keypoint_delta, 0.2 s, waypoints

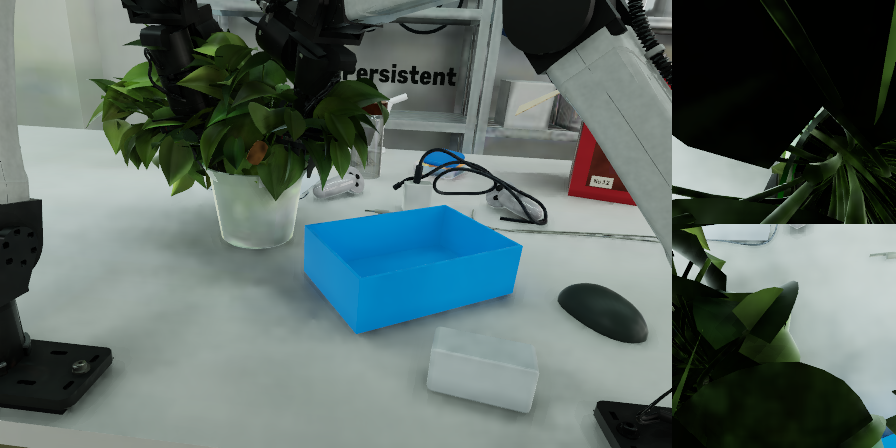R -39 165 675, -11 88 46, 98 17 -10, 10. L -185 168 693, 21 95 21, 98 -19 -10, 11. Camera 281, 2 35 94, 100 -4 0

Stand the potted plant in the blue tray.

R501468499514503500495498502 L501468499486502501507497499
